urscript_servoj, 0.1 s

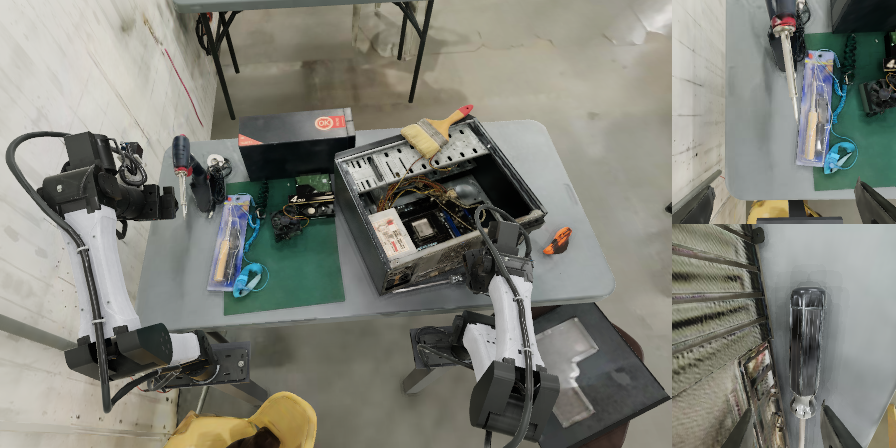R joints -18 45 28 -51 -2 67, 172 -361 72, 38 -9 -92, -92 -11 -37, 40. L joints 13 77 98 -85 7 12, 268 355 307, 46 -1 -89, -1 -100 0, 92. Camera -187 -2 979, 50 -3 -87, -7 -100 -1
servoj([-0.3198, 0.7825, 0.4955, -0.8902, -0.0297, 1.1634]) # right
rq_move(143) # right
servoj([0.2248, 1.3381, 1.7142, -1.4895, 0.1168, 0.2144]) # left
rq_move(0) # left

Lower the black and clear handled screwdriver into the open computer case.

servoj([-0.3023, 0.8578, 0.4530, -0.8122, -0.0019, 1.1866]) # right
rq_move(142) # right
